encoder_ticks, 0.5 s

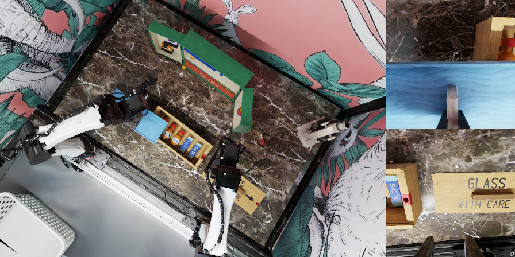R joints 21 82 76 -80 1 26, 237 -219 173, 7 0 -100, -10 -99 0, 29. L joints -30 80 64 -67 -6 -29, 232 187 132, 14 1 -99, -3 -100 -1, 9. Camera 203 -116 1229, 10 7 -99, 53 -85 0
2288,2981,2910,1142,2060,2349,29,1710,2960,2781,1291,1983,1719,9

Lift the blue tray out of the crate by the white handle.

2288,2981,2910,1142,2060,2349,30,1928,2839,2703,1280,2028,1969,0
